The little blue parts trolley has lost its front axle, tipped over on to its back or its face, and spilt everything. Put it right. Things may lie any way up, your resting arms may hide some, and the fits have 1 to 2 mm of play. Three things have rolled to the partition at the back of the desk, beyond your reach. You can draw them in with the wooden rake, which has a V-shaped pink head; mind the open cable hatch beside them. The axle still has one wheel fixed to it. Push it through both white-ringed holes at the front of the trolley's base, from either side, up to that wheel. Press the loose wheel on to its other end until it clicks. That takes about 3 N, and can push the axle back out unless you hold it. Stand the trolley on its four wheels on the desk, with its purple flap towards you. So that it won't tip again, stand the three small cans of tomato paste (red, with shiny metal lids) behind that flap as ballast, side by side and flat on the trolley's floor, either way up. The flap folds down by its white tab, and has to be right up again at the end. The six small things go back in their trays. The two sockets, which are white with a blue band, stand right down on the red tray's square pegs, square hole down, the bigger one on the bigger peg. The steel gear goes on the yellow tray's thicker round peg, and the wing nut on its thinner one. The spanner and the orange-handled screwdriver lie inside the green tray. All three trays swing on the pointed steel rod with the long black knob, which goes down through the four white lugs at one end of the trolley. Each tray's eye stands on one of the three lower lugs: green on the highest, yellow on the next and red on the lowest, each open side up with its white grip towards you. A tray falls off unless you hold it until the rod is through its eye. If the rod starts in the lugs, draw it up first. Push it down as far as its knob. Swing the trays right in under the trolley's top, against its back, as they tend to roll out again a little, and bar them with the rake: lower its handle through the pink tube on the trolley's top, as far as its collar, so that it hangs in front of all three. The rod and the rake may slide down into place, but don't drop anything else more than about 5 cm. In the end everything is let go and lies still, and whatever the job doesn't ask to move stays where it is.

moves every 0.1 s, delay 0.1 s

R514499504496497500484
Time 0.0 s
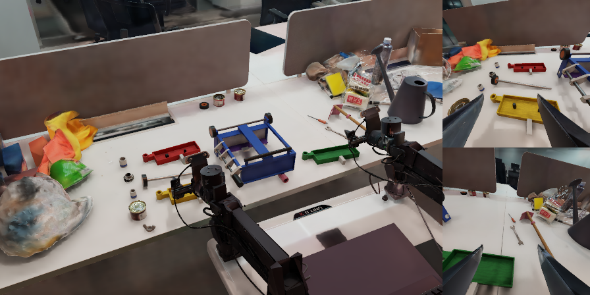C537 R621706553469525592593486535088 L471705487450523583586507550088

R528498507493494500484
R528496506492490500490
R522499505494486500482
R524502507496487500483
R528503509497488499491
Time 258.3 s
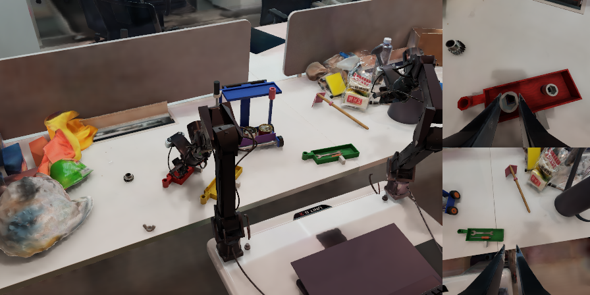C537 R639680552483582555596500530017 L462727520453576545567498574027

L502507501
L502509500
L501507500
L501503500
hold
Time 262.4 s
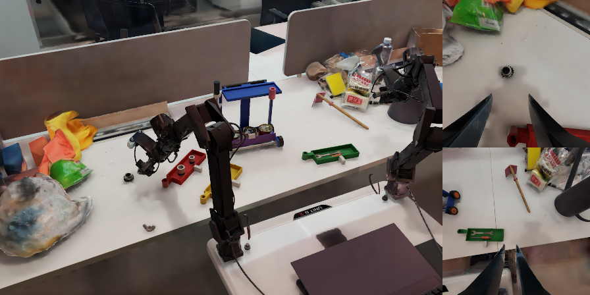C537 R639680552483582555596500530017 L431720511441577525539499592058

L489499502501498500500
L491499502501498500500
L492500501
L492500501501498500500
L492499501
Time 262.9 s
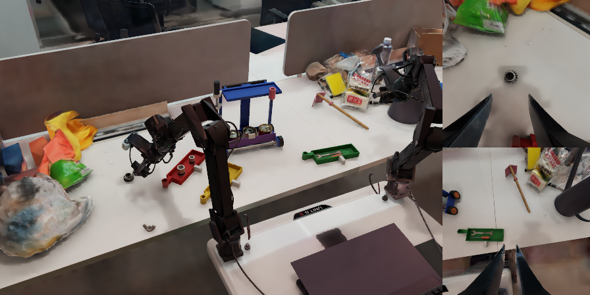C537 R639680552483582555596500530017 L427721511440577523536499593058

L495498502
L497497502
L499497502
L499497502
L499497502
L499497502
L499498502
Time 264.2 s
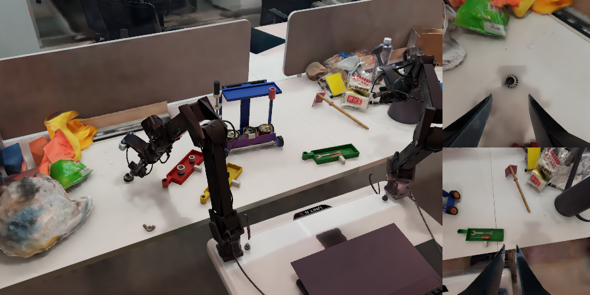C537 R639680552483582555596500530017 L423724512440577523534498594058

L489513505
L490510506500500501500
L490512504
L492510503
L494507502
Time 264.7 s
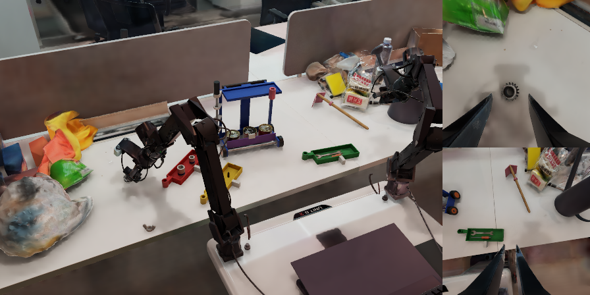C537 R639680552483582555596500530017 L419729514440577523534499594058

L495506502
L495506502
L495507502
L496507502
L497506501
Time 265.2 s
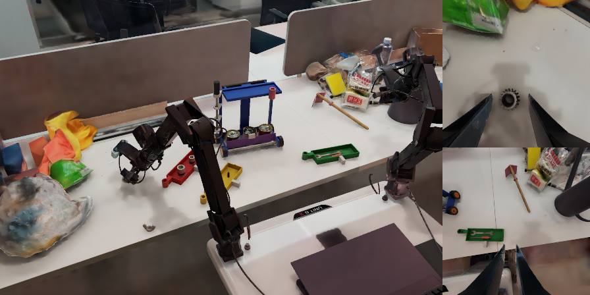C537 R639680552483582555596500530017 L417732515440576523534498594058

L498503501
hold
L500501500500500501460
L501502499500500501460
L501502499499500500473
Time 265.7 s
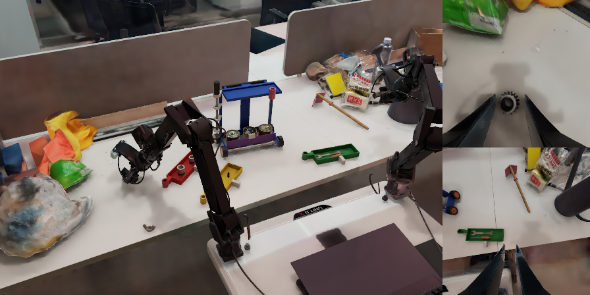C537 R639680552483582555596500530017 L416732515439575524534498594035

L501502498499500500484
L502502498499500499484
L501502498499500500484
L501502498
L501502499
L501502499
L501502498
L501502499
L501502499
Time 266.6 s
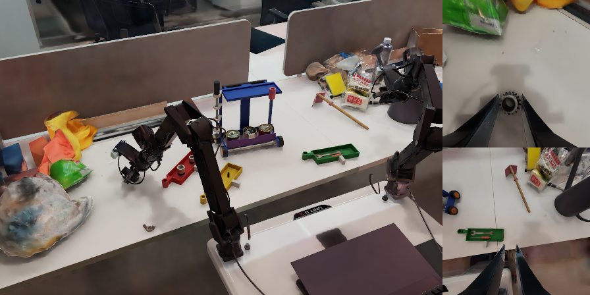C537 R639680552483582555596500530017 L416732515438575524534498594035

L501502499
L501502499
L501501499
hold
L501501499
L501501499
hold
L506485498
L511468498500501499490
L520464498501501501490
L524464503505502504490
L529471501504501503490
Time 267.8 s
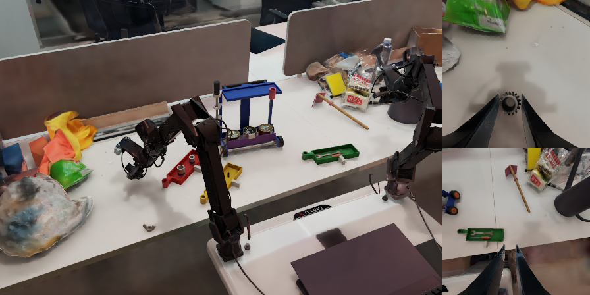C537 R639680552483582555596500530017 L424725512441578522537501593035

L517479502504500503490
L517480502505499504490
L523481500505499504490
L530479500505500503490
L518482503505500503490
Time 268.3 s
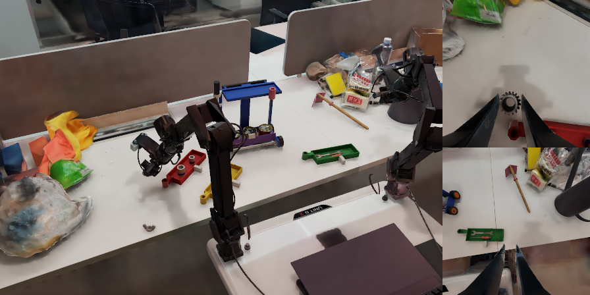C537 R639680552483582555596500530017 L439720510442578524540501592035

L519485501505499503490
L524485500505499503490
L532484500505500503490
L520486502505499503490
L520488501504498503490
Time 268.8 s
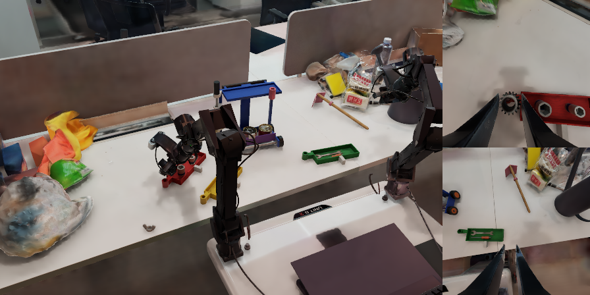C537 R639680552483582555596500530017 L453718507443578525542501591035

L525488500505499503490
L533488499505500502490
L521489501505499502490
L521491501505498502490
L526492500505498502490
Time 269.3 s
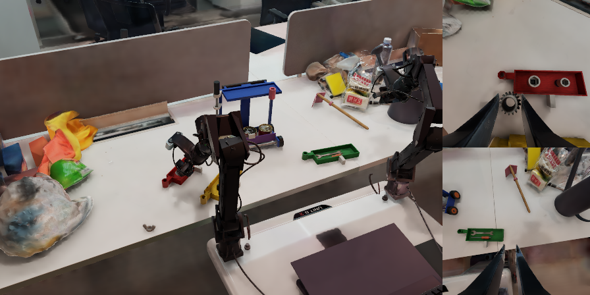C537 R639680552483582555596500530017 L466717504443578526544502590035

L534492499505499502490
L521492500505498502490
L521494500505498502490
L526496500505498502490
L532498500505499501490
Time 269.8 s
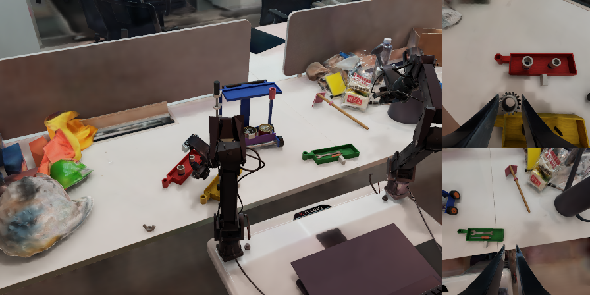C537 R639680552483582555596500530017 L481718502443577528546502589035

L522497500505498501490
L515501501505498501490
L512504503505498501490
L511505504504499501490
L510502506505499501490
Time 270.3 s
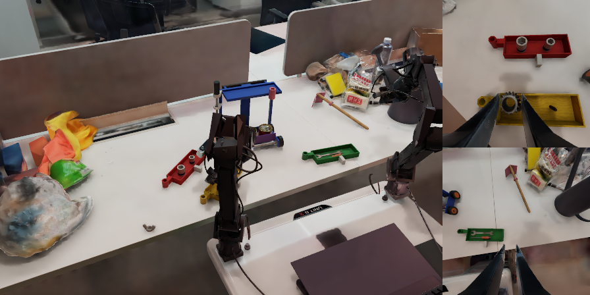C537 R639680552483582555596500530017 L490722499444578528547503588035

L508500506506499501490
L506499507506498501490
L505498507506498501490
L505498507506499501490
L505498507505499501490
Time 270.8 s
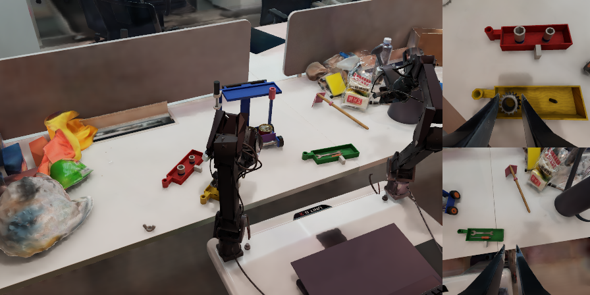C537 R639680552483582555596500530017 L493724499443577529548502588035

L505498508505499501490
L503496508505499501490
L500494508505499501490
L499493508505498501490
L499494509505498501490
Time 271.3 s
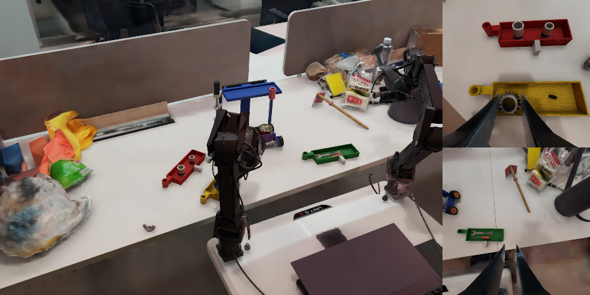C537 R639680552483582555596500530017 L495725498443577528548503588035

L499494508505499501490
L499493508505499501490
L500494507504499500490
L500496505503499500490
L500498503
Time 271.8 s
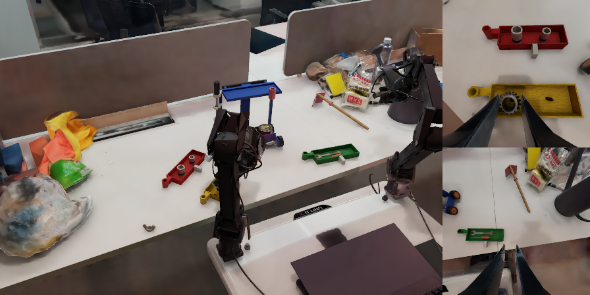C537 R639680552483582555596500530017 L495724500443576530547500588035

hold
hold
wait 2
L500502500501500501490
L500504500502500501490
L500506500
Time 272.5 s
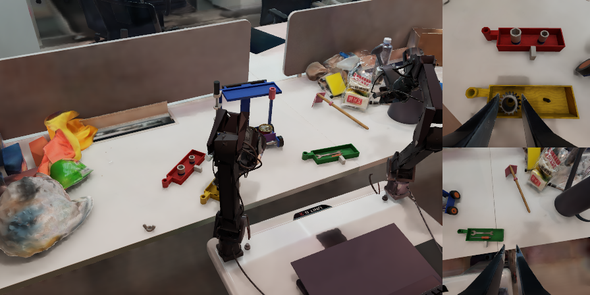C537 R639680552483582555596500530017 L494724501442575532547498588035

L500508499
L500508499
L500508498
L500508499
L500509498
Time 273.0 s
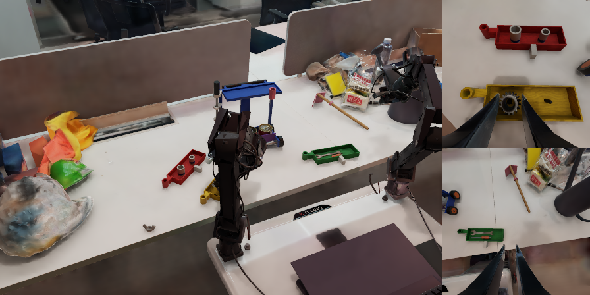C537 R639680552483582555596500530017 L494727501442574533546498589035

L500507499
L500504499
L500502498
L500502498
L500502498
L500502498
L500502498
L500502499
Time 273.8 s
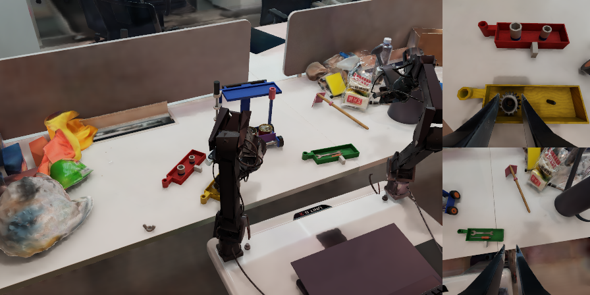C537 R639680552483582555596500530017 L494728501442574533546498589035

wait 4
L500503500
L500506500
L500506500
L501506501
L501507501
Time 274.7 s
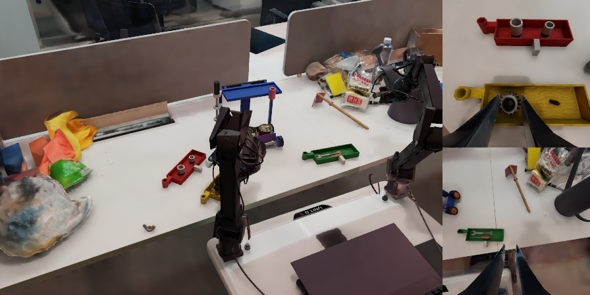C537 R639680552483582555596500530017 L494730501442574532546498589035

L501506500
L501503501
L502503500
L502503500500500499514
L502503500500500499505
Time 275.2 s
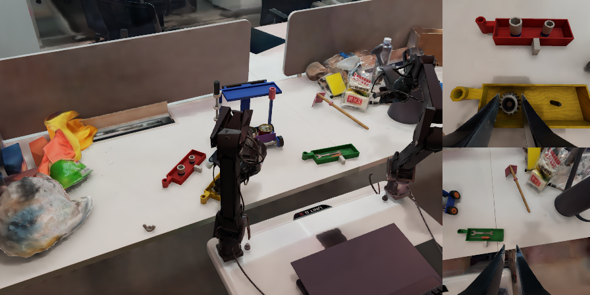C537 R639680552483582555596500530017 L494731501441574533547498588037

L501503500
hold
hold
hold
hold
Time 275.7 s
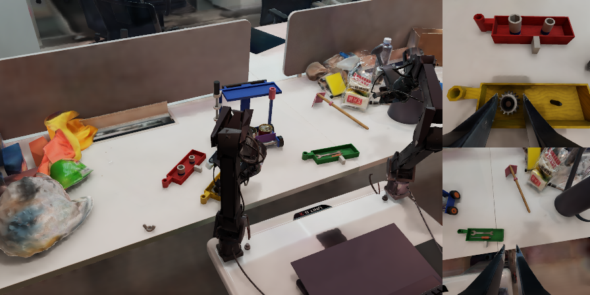C537 R639680552483582555596500530017 L495732501441574533547498588040

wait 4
L502487499
L503474498
L493468486500498499500
L482471472498495499500
L475482466497495499500
L474491466497495499500
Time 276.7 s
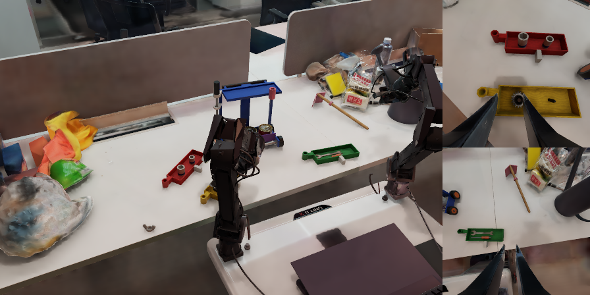C537 R639680552483582555596500530017 L490720494441575531542496591040

L474495468497496498500
L484496481
L484497481498499499500
L480498477498499499500
L475497471498498499500
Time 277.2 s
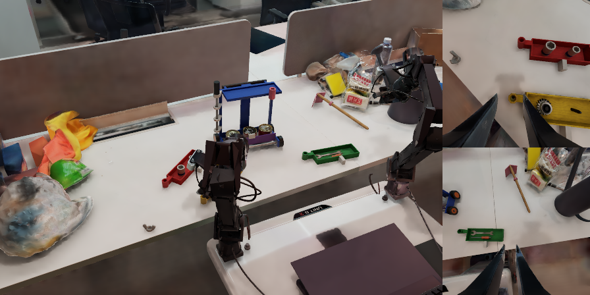C537 R639680552483582555596500530017 L480718482442577526536496593040

L485498482
L484499482498500499500
L479499478498498499500
L474497473498498499500
L485498484
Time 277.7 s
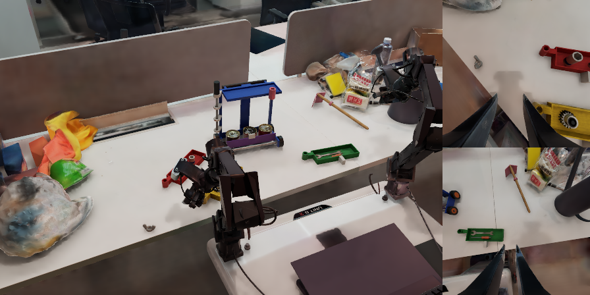C537 R639680552483582555596500530017 L469718470442579520530497596040

L485499485498501499504
L479500480499500499500
L475499478499499500500
L482498488
L485500492500502500500
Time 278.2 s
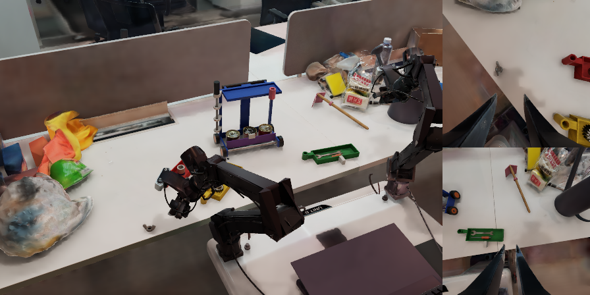C537 R639680552483582555596500530017 L461718460443581516525499597043

L485501492501501500500
L485501493501500500500
L487500496
L489500497500501501500
L490499498
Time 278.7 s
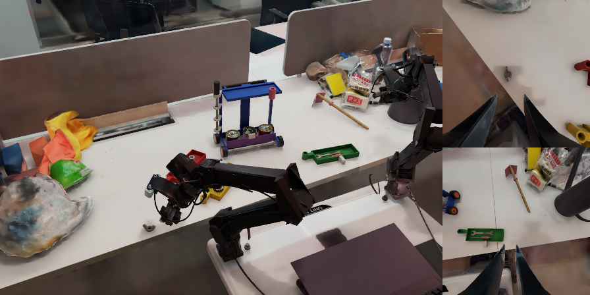C537 R639680552483582555596500530017 L456720455444582514524499597043

L491499499
L491498499501500501500
L492498499
L492498498
L493497501
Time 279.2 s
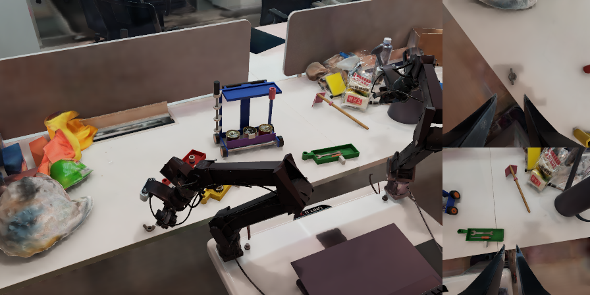C537 R639680552483582555596500530017 L453721453445583513523500597043

L495496503
L497497503
L497496503
L497496503
L497497502
L497497502
L498497501
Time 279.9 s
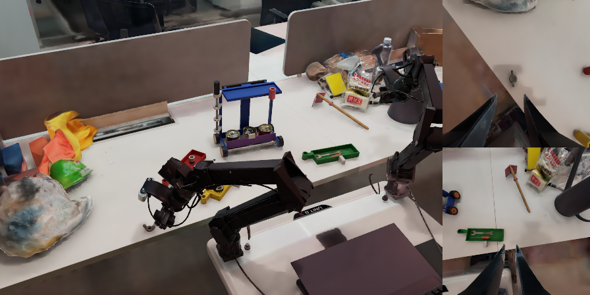C537 R639680552483582555596500530017 L452720453445582514524499597043

L499498501
hold
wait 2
L493510503500498500500
L487519505499496500500
L488518503499495500500
